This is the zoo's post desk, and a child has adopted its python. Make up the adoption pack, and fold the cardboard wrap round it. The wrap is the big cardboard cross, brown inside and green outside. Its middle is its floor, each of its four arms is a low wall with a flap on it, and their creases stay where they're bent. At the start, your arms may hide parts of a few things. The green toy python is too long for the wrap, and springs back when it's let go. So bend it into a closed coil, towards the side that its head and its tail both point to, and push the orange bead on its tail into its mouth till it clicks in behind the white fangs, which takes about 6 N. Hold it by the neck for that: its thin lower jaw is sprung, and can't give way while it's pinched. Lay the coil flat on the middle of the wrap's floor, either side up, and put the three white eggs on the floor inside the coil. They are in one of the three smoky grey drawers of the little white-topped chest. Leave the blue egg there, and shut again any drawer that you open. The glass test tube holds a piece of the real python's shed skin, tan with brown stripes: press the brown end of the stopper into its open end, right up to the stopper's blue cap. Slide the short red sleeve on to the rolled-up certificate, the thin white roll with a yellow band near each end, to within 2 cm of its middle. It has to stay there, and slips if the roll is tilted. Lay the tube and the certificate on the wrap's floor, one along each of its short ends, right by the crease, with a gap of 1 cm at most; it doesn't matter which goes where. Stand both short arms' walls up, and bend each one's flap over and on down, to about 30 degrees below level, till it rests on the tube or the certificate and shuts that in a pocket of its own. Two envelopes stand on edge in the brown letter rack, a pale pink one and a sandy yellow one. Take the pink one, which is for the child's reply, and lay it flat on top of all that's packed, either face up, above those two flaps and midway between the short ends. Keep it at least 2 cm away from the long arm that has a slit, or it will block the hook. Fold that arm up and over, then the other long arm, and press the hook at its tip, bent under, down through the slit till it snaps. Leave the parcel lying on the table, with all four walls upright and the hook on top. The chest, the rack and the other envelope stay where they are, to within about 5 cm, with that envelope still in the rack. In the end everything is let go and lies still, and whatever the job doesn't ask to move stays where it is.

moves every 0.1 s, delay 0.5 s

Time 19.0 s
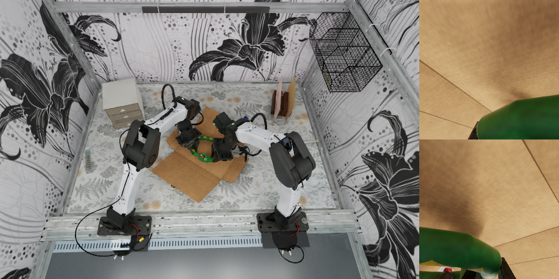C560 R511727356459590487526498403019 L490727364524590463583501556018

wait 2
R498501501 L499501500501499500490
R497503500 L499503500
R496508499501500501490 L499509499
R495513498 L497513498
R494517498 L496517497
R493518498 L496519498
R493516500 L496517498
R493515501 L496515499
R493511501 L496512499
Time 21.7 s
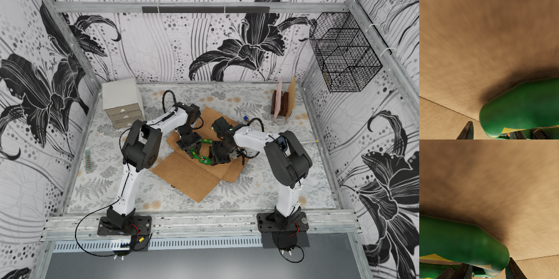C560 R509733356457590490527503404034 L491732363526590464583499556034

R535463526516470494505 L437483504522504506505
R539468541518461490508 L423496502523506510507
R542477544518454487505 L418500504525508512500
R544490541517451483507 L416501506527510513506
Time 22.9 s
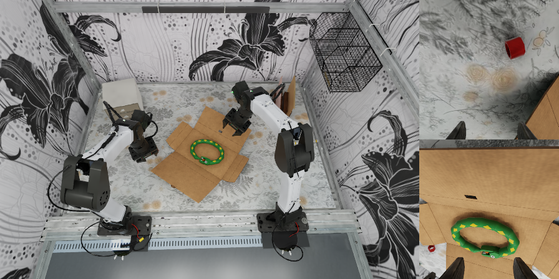C560 R529710385467594500582528451050 L441720353510599508587487548048

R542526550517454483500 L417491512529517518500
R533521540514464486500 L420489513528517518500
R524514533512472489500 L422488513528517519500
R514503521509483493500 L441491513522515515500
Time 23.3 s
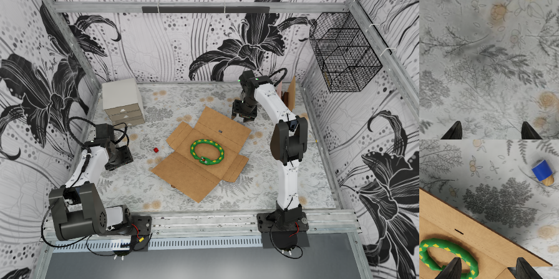C560 R540712401479598507598521498055 L414721348498596529590489542055

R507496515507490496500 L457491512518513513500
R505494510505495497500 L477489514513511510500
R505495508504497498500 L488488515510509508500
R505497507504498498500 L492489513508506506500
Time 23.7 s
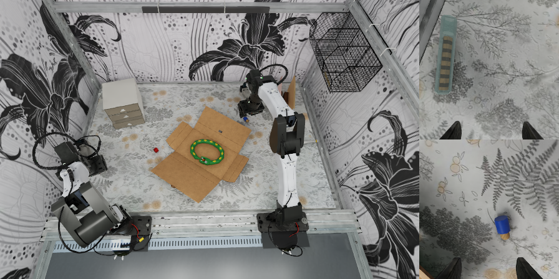C560 R551721414488599512593507537055 L387722344487587548593493537056

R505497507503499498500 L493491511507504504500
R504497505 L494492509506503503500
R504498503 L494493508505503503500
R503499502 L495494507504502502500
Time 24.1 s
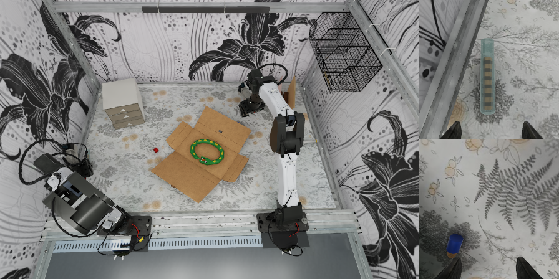C560 R552722416489598515588502547055 L375723343484579559596497530056

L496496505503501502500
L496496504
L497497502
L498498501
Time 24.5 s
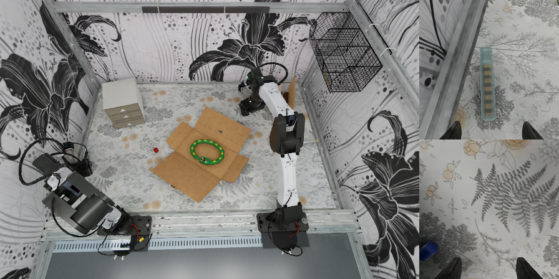C560 R553722418490598517587500549055 L374722345484577561596499527056

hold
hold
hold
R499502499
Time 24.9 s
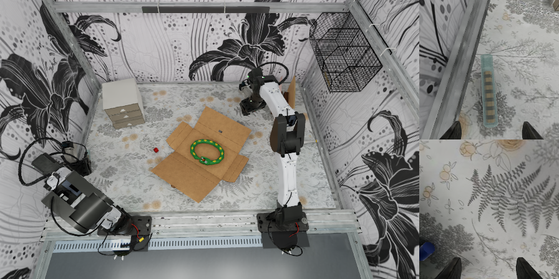C560 R554721418491598518588499548055 L373721346484575564597500525056

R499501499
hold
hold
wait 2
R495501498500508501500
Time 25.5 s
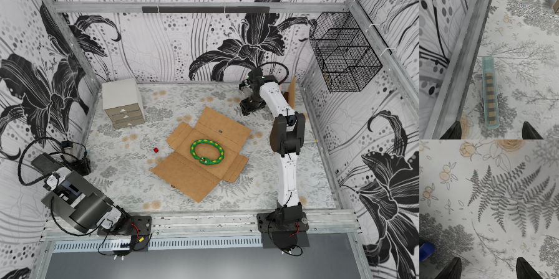C560 R554721418491598518588499548055 L373720347483575565597500525056

R491501497499516501500
R485503494498531501500
R479504491498542501500
R474505488497549501500
R475506487497553500500
R479506488496555500505
R482506490497556499505
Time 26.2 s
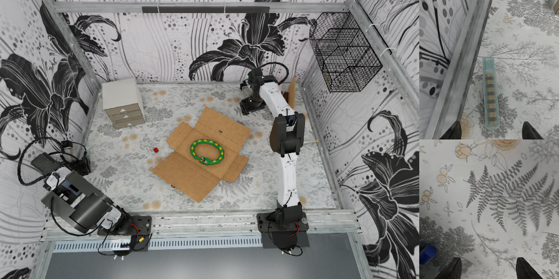C560 R553721418492598518592500540055 L373720347483574565597500525056

R485504490498549499500
R487503487498542499500
R490501484498528498500
R493500484499517498500
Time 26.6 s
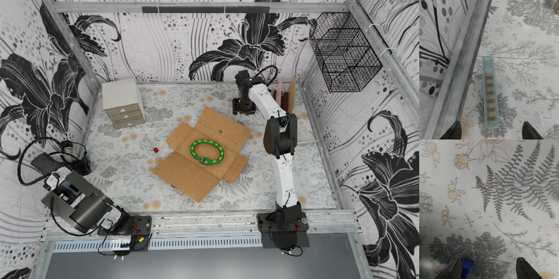C560 R544722416497598519600502506055 L373720347484575564597500525056

R494500482500509498500
R494500480500505497500
R491492478501503498500
R486484480503501499500
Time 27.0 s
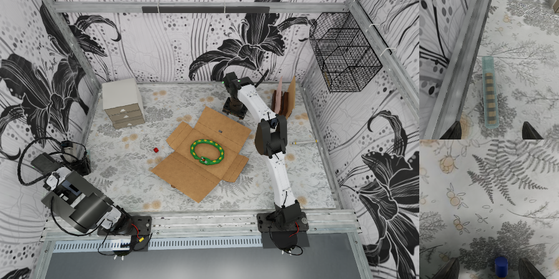C560 R536724413504599515590503457059 L373720346484575564597500525056

R486481480504501500500
R488482481504500500500
R495484487503500500500
R500486493
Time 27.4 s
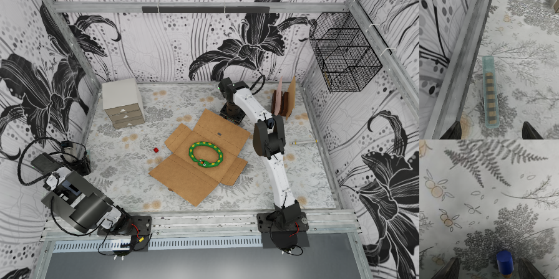C560 R534728408508599511585499448059 L373720346483575564597500525056

R506488497498497504500
R511489498494493508500
R514489497487486517489
R518489497481481524489
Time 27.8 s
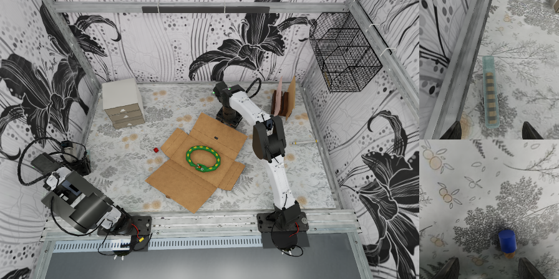C560 R530727403508599511585499448059 L373720346483575564597500525056

R516495498482482522490
R511504493483484518500
R501507484486488510500
R494502482490491506500
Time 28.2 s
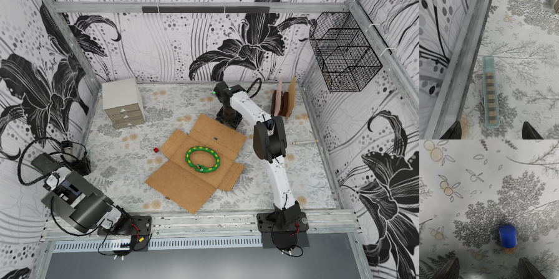C560 R530727402505599510586500450059 L373720346483575564597500525056

R492497484494493504500
R494495489497496502500
R496496492498497502500
R497497493498497501500
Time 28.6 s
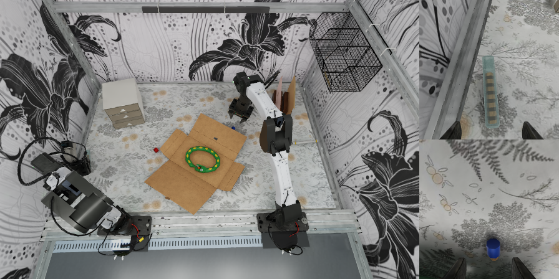C560 R538724408485599498590512458046 L373720346483575564597500525056

R497497494
R499497495
R499497498
R500498500
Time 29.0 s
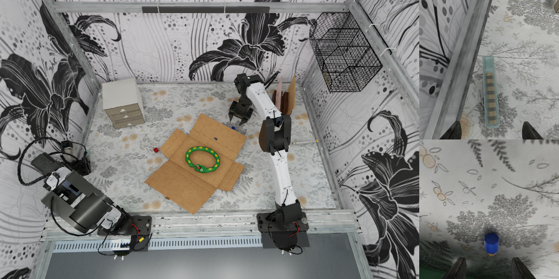C560 R538725405481598490592514463046 L373720346483575564597500525056

R501498501
R500498501
R500498501
R500498501
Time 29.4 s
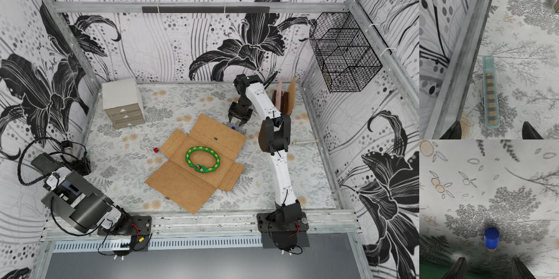C560 R537725403481597487593514465046 L373720346483575564597500525056

R500498501
R500498501
R500498501
R500498501
R500498501
R498504502503501500500 L498503504500499500500
R496510503504501500500 L496507509501497501500
R495519501504501500500 L493515515501495501500
R495524503504501500500 L491521521502493502500
R497521504504501500500 L493527517502494501492
R498516506504501500500 L496530511502494501492
R500507507504501500500 L497522504502496501493
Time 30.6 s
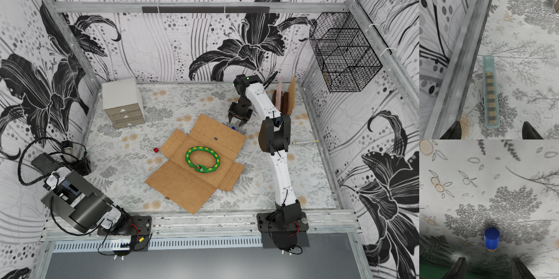C560 R537726403481597487593513465046 L373721347483575564597500525056

R500501505504501500500 L498515502502497502500
R500500504 L498506501502498502500
R501501503 L500504500
R501501502 L502504499
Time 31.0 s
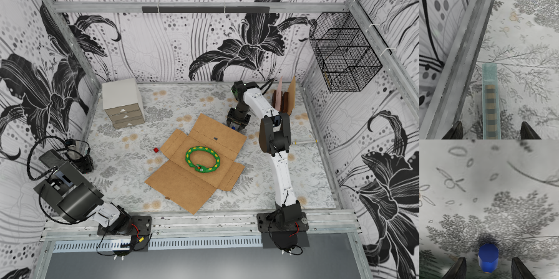C560 R536734401481597486593513465046 L371728352482576563596499529051

R501501502 L503505498
R501501502501501500460 L504506497
R500500502501500500460 L504506497
R500500500500500500477 L504505497
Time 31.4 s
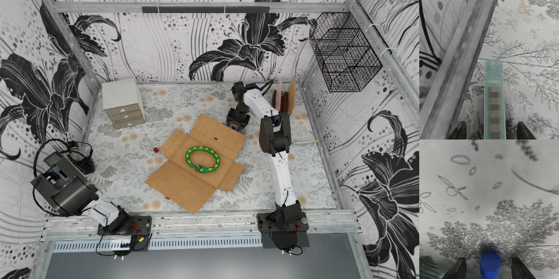C560 R535734402481597488593514465046 L370732353480575563595500531046

R501500499499500500484 L502503499
R501500498499500500484
R501500498499500500484
R501500498 L500500500500500500460
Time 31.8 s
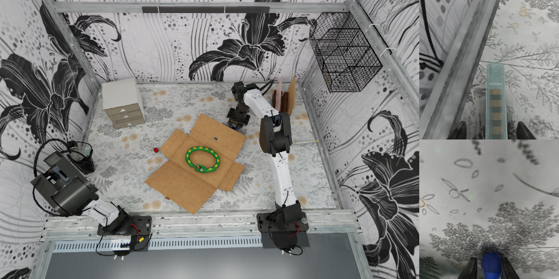C560 R535735402480597490592515465021 L370732353479574564595500532046

R501500498 L500500499500500500460
R501500498 L501500499500500500475
R501500498 L501500499500500500483
R501500498 L501500499499500500483
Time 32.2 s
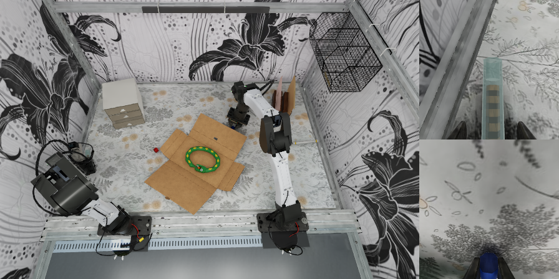C560 R535735403480597490592516465018 L371733353479575563595500532046

L501500499499500500483
R501494497499500499490
R501488496498500499490
R505470492 L502496498499500499490
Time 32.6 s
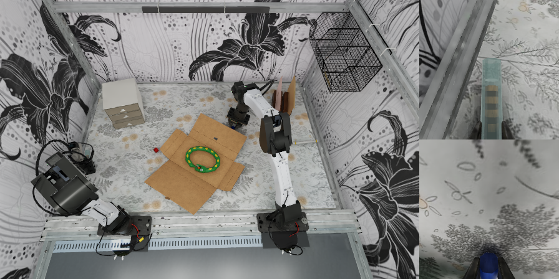C560 R535735403480597490592516465018 L370733353479574563595500532018

R508452491 L504492498498501498490
R507437487503501502490 L516484500498503497490
R504427483505501504490 L526477504499506496490
R482438482508503510490 L545475512500511496490
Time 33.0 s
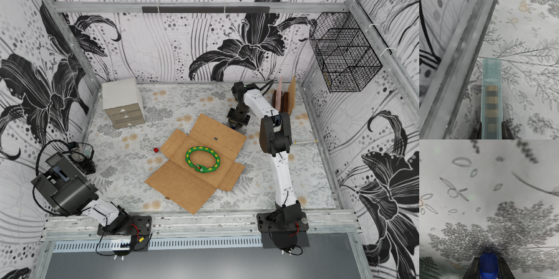C560 R536735402480597489592514465018 L370733353478574563595500532018

R461455481508504514490 L558477516501513495490
R436479482508505519490 L570482518501516494490
R416493489510505523490 L574487515500515492490
R406499500511505525490 L575491512499515491490
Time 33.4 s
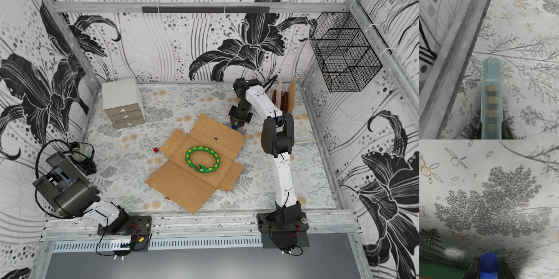C560 R537723398481597488593514465018 L374732352481576562595499531018

R405496513513506527490 L574490513499514492490
R407493525514507526490 L573489514500514492490
R409493528514507526490 L573488515500513492490
R420503534511506521490 L571485518501513492490
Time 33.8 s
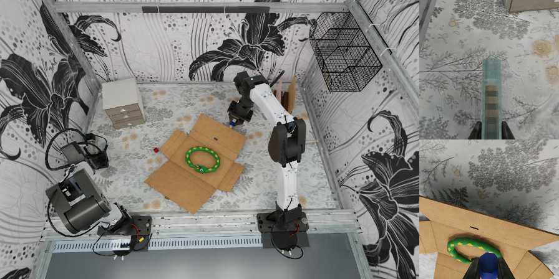C560 R528708389470595496589526463018 L393725358495576565599496513018

R430519538507504516490 L571481522502513492490
R451529539503503510490 L571478527503513492490
R468527535502502507490 L573478528503514492490
R483513525503502505490 L571479527504514492490
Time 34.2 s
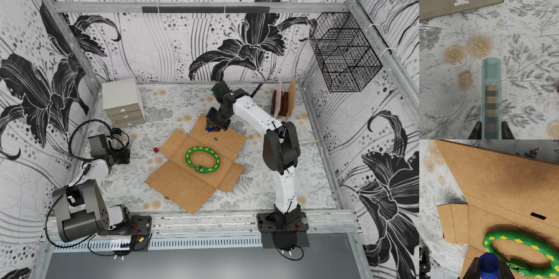C560 R502709386452588503581546463018 L420724363515577562599488491018

R487501518504501505490 L569478528505513492490
R490498515504500505490 L554479524505510493490
R491499514504500504490 L541481522505507494490
R492501513503500504490 L523483517505504495490
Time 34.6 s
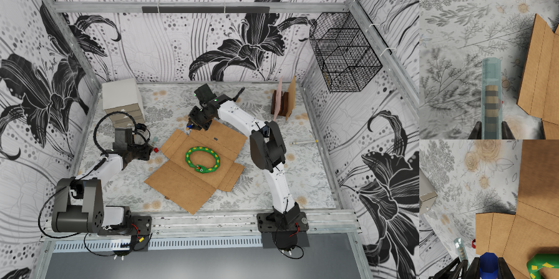C560 R482715391442581508573557463018 L445722367532578554594480473018

R492501512503500504490 L512485514504502495490
R493503511503500503490 L507486512504501496490
R496505507 L506486511504501496490
R498504504 L506487511504501496490
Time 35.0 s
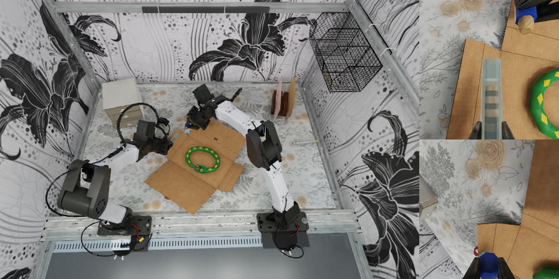C560 R481716394441580509572558462018 L465720372544576548588476458018

R500501502 L506487511504501496490
L505489510504501497490
L503492507503500498490
L501496504
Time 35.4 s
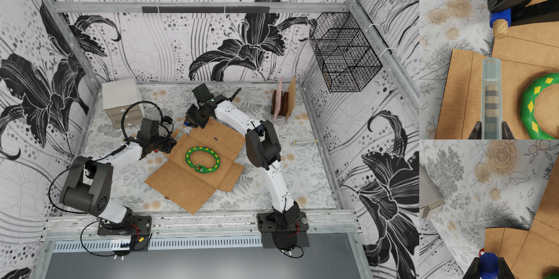C560 R479716396439578511571561464018 L468720373545576547587475457019

L500499502
hold
hold
hold
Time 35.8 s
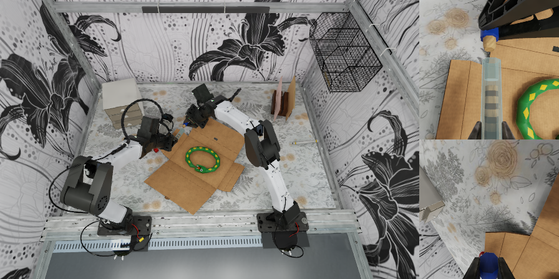C560 R478717397438578512570561464018 L469717376547573549586474455019

hold
R500501498
R500502496
R500502496
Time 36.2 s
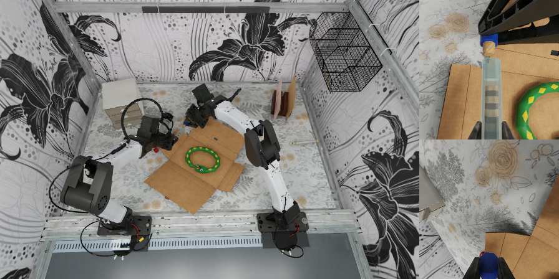C560 R478717397438578512570561464018 L470716376548572550586474455019

R500503495
R500504495
R501503495
R500501495
R500502495
R500500495
R499497496
R498494496
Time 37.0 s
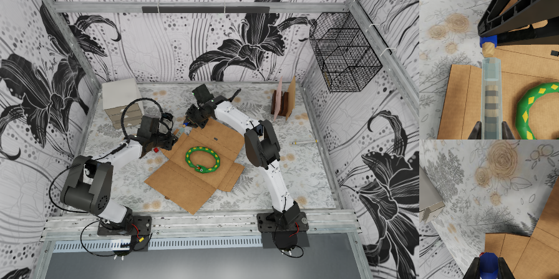C560 R478717397438578512570561464018 L470716376548572550586474455019

R497492496
R497491495
R496489496
R496487497503500501490
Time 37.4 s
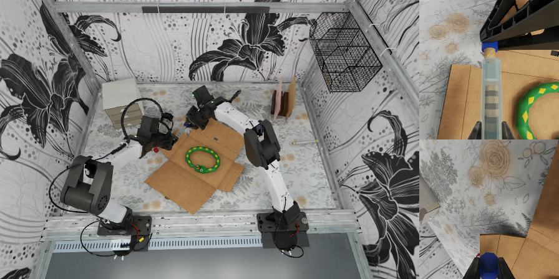C560 R479719396439578511571560463018 L470716376548572550586474455019

R497487498
R497488498
R497488498
R497488498
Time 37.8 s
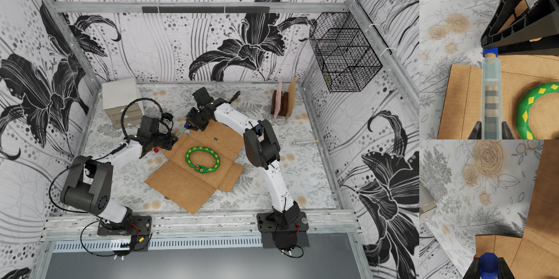C560 R479721395439579510571559462018 L470716376548572550586474455019

R496488498
R497492498
R497497498
R498501498
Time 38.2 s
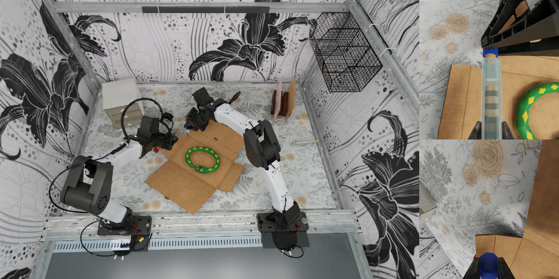C560 R479721395440579511571559462018 L470716376548572550586474455019

R501502500
R501502500
R501502501
R501502500
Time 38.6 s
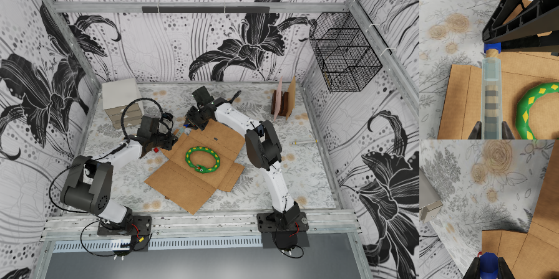C560 R479717395439578513570561463018 L470716376548572550586474456019

R501502500
R501502500
R501502500
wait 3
R498502498
R497502496
R497502495
R497502494 L500500501
R497502493 L501500502
R497501494 L502500503
R498500495 L502499504
R498498495 L503497505
R498497494 L502497505
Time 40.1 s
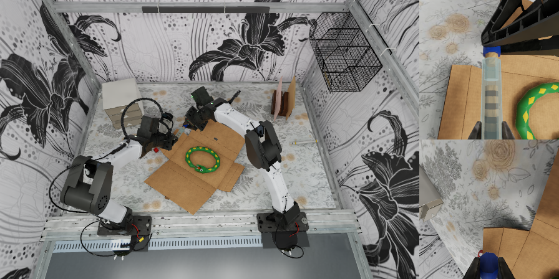C560 R478717394438578512570561463018 L470716376548572550586474456019

R498496494 L502496505
R498496494 L502496504
R497495494 L502495504
R498496494 L502495504
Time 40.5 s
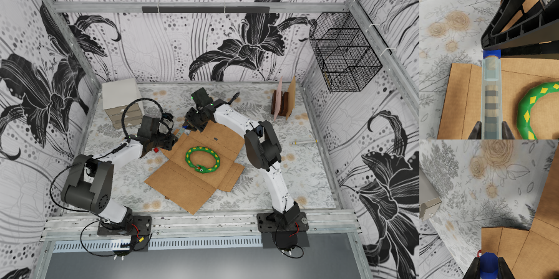C560 R478718394438578512570561463018 L469717376547573549586474456019

R498496494 L502496504
R497497494 L502496504
R497498493 L501497503
R496499493 L501498503
R496500493 L501498502
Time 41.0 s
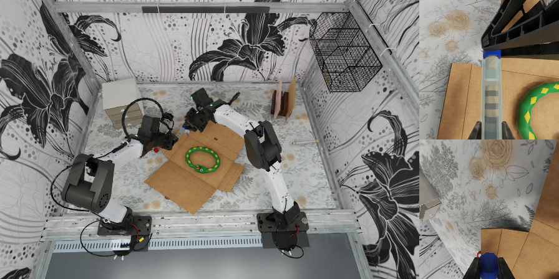C560 R478719394438578513569561462018 L470718377547573549586474456019

R496500494498498501490 L500498502
R497500494498498501490 L501498502
R497499496 L501498502
R498499496 L501498502
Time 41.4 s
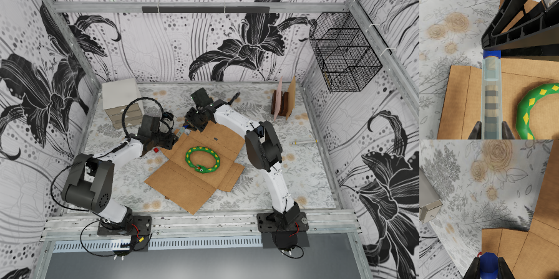C560 R478718394439578515570561463018 L470717377548573549586474456019

R498499496 L501498502
R498499496 L501498502
R498499497 L501498502
R498499497 L501498502
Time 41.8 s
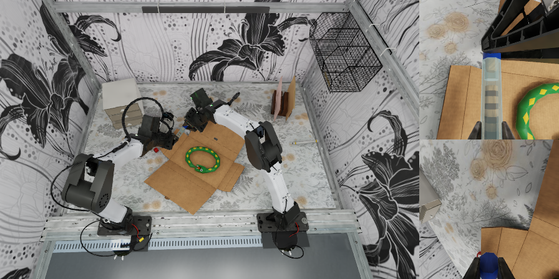C560 R478718393440578515570561463018 L470717377548573549586474456019

R497499497 L501498502
R497498498 L501498502
R497498498 L501498502
R497498498 L501498502
R497498498 L500498502
R497499498 L500498502
R497499498 L500498502
R499499500 L499498501
R500499502 L498498500
R500499502 L498499500
R500499502 L498499500
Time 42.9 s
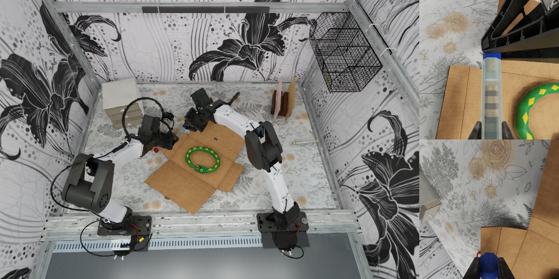C560 R478718393439578514570561463018 L470717377548573549586474456019

R499499502501499500526 L497499500
R499499502501499500526 L497499500
R499500503501500500521 L497500500
R509502520506505497500 L496505493497500501490
R516503530509508496500 L495508490495500501490
R519504533509509495500 L496509489495500502490
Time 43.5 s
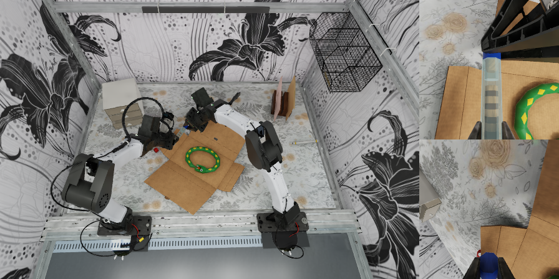C560 R478718393439578512570561462019 L470717377548573549585473455019

R519502526508508494500 L496509489495501501490
R517498515506506494500 L497507489495501501490
R523490505504505494500 L498506491496501501490
R532481499503506492500 L500503493
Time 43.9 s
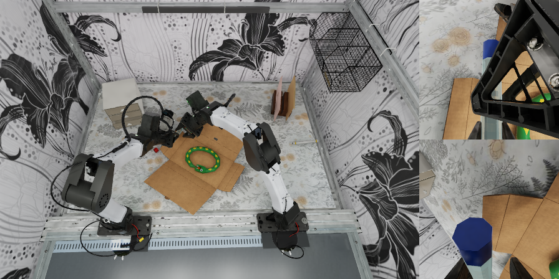C560 R473717384435576500571561464042 L471714380548569553586475455019

R555482496503512487500 L502506494502502504490
R572489494502517481500 L503509494506503507490
R587502492500522475505 L505518488511505513490
R593511492499525472505 L507522486515506518490
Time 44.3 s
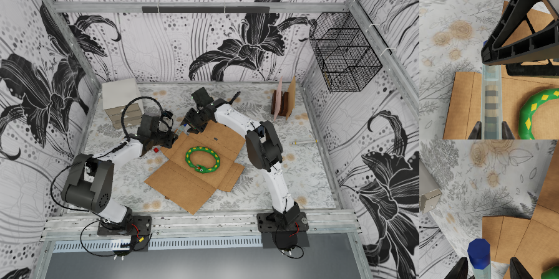C560 R477716391436577508569562463042 L469716378547572551586475456019

R597517490497527470505 L507518490515505517490
R599517488497528469500 L504511497514503514490
R600515488497529469500 L501500507512501508490
R601513487498529468500 L499496510510499504490
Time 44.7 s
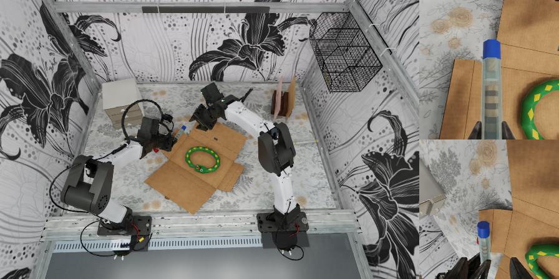C560 R491707390442580516570559459043 L469719375545574550587477456019

R602511486498529468505 L500494511507499502490
R602511485497529467505 L501494509506499501490
R602510485497528467500 L502494508505500501490
R603509484497528467500 L503494507505500500490
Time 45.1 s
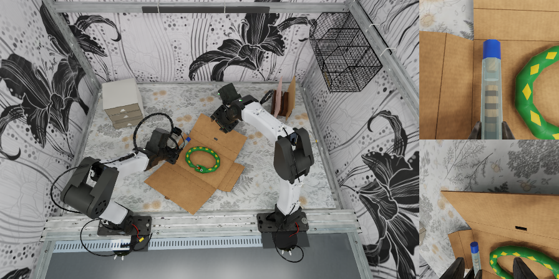C560 R514707390462589525570545445049 L472727367538578550584492447019

R602509483497528467500 L502495506504500500490
R601509483497527467500 L501497505
R599514482497526468500 L501499502
R597519481497526468500 L501500501
